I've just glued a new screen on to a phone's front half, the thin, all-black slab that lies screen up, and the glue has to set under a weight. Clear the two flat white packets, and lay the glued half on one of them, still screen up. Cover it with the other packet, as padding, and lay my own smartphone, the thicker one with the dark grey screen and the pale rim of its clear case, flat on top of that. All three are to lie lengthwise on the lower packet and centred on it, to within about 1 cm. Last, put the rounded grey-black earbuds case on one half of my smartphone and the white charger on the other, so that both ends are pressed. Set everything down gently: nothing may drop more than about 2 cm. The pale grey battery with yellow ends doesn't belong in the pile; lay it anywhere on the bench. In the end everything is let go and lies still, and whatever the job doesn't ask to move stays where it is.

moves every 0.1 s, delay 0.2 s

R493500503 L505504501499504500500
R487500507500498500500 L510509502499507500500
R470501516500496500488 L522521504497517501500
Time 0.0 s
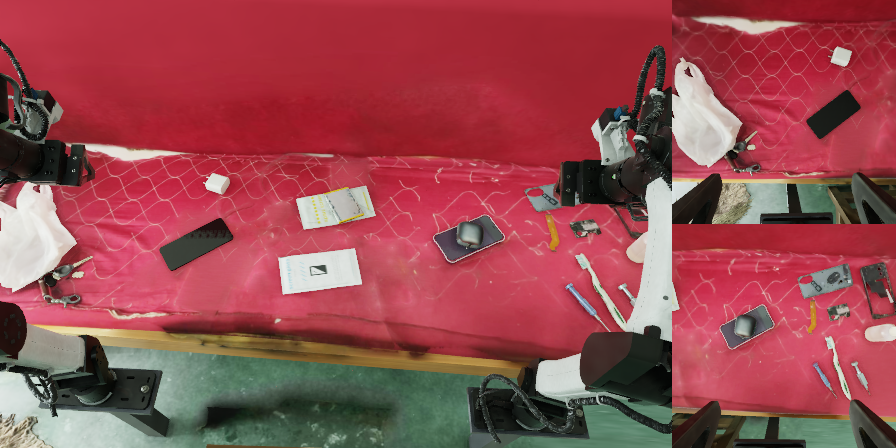C556 R600656368503588548600500493094 L380658383506589545600497493094

R457502524500494500488 L533530507497525501500
R439508536501493500493 L546539511497535502500
R430511544503494499500 L553546514498541502500
R418519552505494499500 L557554517499545502500
R412526558506494500500 L558559518499546502500
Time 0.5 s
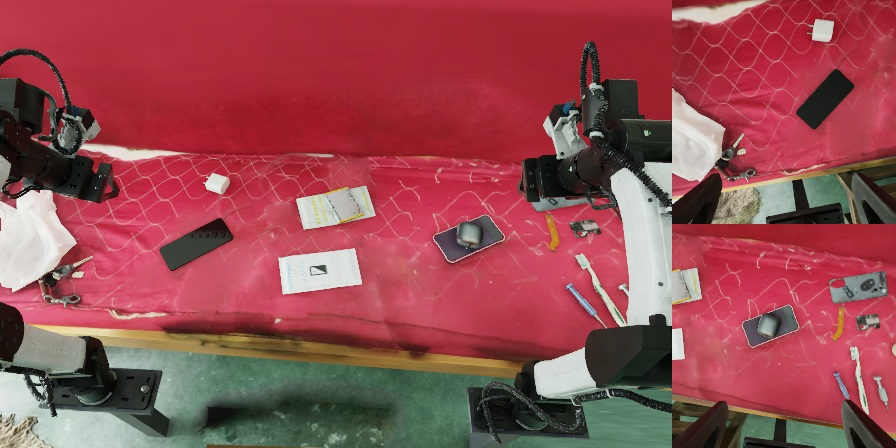C556 R579661376495590543599501510083 L392672383515593533593498464094

R408531563506494501500 L553561518501543502500
R405532566507494501500 L550561517502540501500
R407534565508493502500 L539559514504530500500
R409536562509493503500 L531556512505523499500
R420545554508494503500 L522548510505514498500
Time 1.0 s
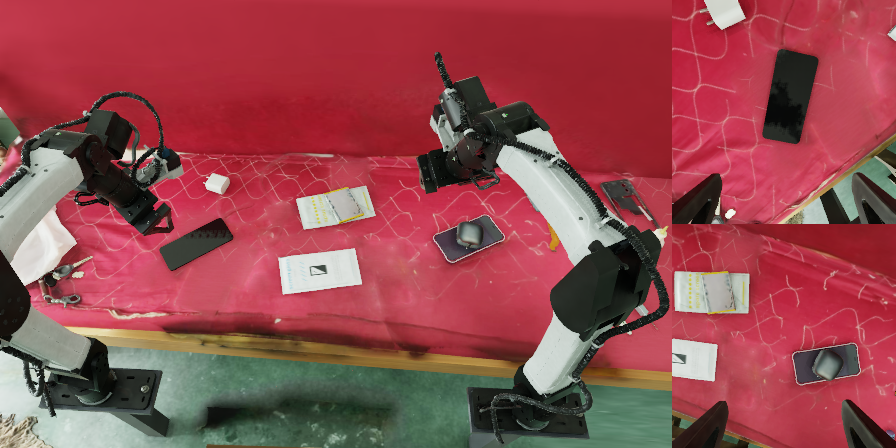C556 R540680396489591539596499528083 L411699386523596515565497424094

R428552550508494503500 L517542510505509497500
R444551538507496502500 L514530509505505496500
R454545531507497503500 L512523507505504496500
R469534521508499503500 L510512506504503497500
R477527515508501504500 L509506505502503497500
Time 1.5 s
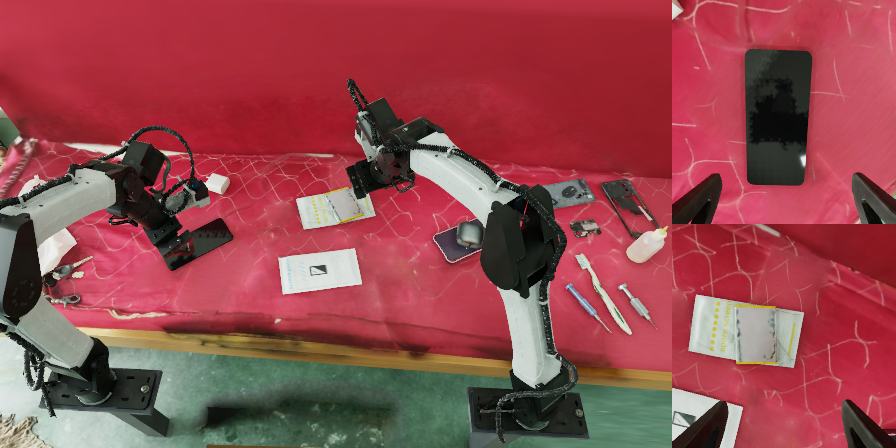C556 R514706410485591538592499538083 L415717386524596515557499418094

R485524508506502503500 L508502503501503497500
R488525504504502501500 L506502500500503498500
R491518504503502500500 L506501499499503498500
R493513504503502500500 L506502498499503498500
R496510504 L506502497499503498500
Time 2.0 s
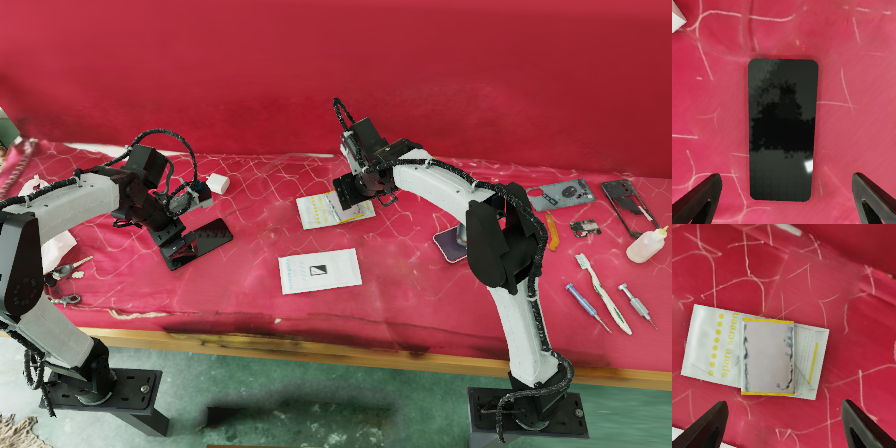C556 R509714412482589543592500539083 L416718388525595518557501418094

R498508503 L506502498499503498500
R498507502 L506502497499503498500
R498507502 L505502497499503498500
R499508501 L505502497499503498500
R499508501 L505502496498503498500
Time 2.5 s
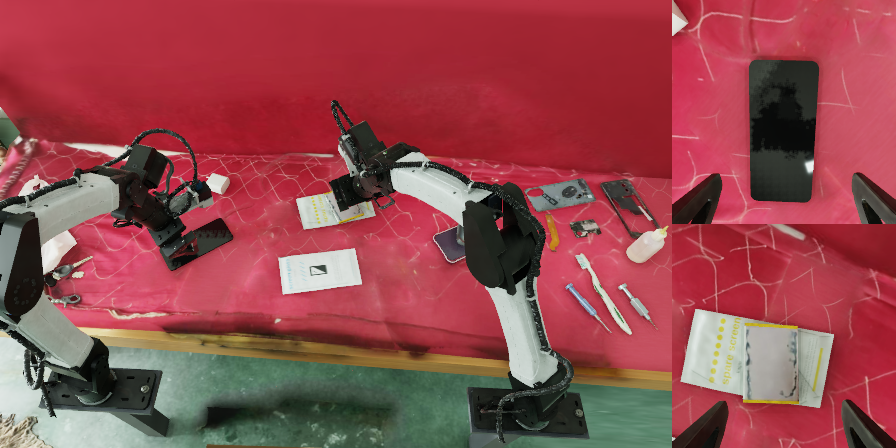C556 R508714413481588544592500539083 L416717388525595518557501418094

R499508501 L505502496498503498500
R499508501 L505502496498503498500
R499508501 L505502496498503498500
R499508501 L505502496498503498500
R499508500 L505502496498502498500
R499507499 L504502497
R500504499 L503501498
L501501498
L501500498
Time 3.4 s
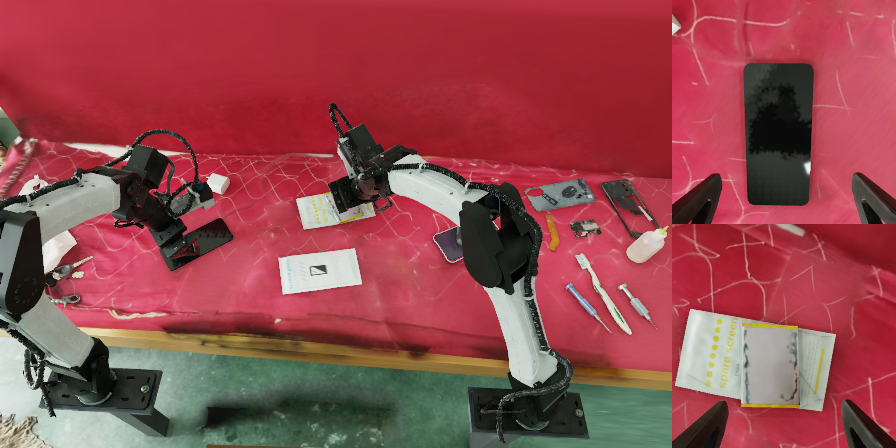C556 R508716413483588544593499538083 L417718388527595517555499417094

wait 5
R497504502 L501505501
R494509504 L502509503
R488517507500499500500 L504517508
R482521510 L506523514
R481519513501498501500 L506525515
R482512514503498503500 L506524515
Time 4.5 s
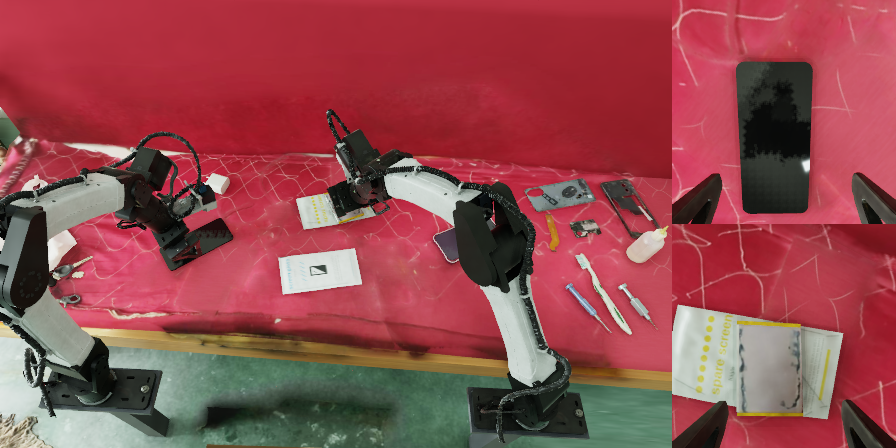C556 R507724413485589542592498538083 L418722388526595514554497416094

R487504512504499503500 L504518512504499500500
R490500510504499503500 L503514509504499500500
R492505508502499502500 L501512507503499500500
R494508506 L499512506503498500500
R495511504 L499513505
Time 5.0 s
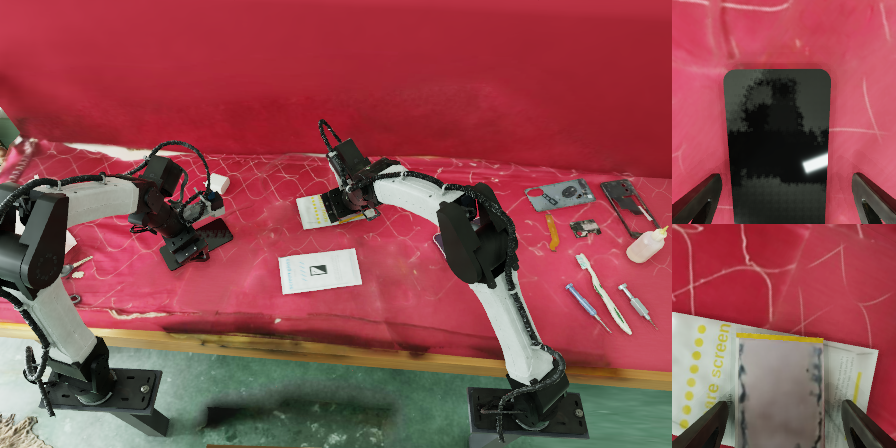C556 R503729415483589543592498539083 L420730391527595514554497416094

R496514503 L498515503
R497514502 L497515500
R500500500500500500500 L500500500500500500500
R500500500
hold
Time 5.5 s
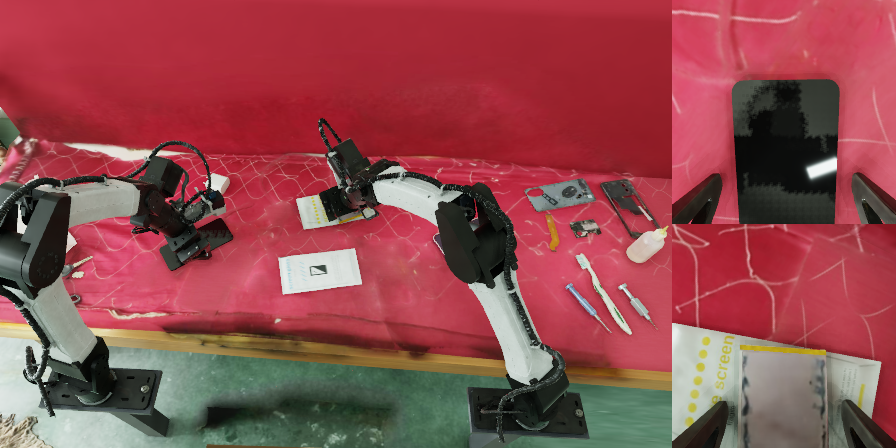C556 R502729417482587545592499539083 L421730392528594517553500415094

hold
hold
hold
L500500500
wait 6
R500500500
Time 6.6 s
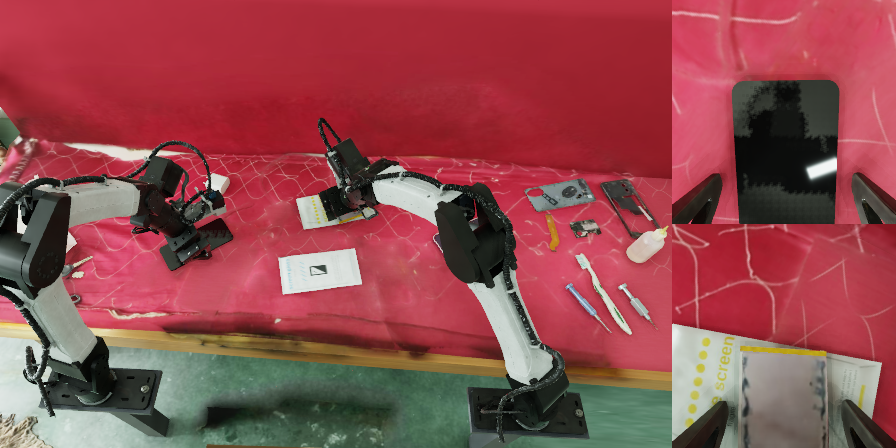C556 R502729417482587545592499539083 L421730392528594517553500415094

hold
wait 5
R500506500 L500503501
R500512500 L500507501
R500512500500500500466 L500507500500500500461
R500511500500500500466 L500507500500500500461
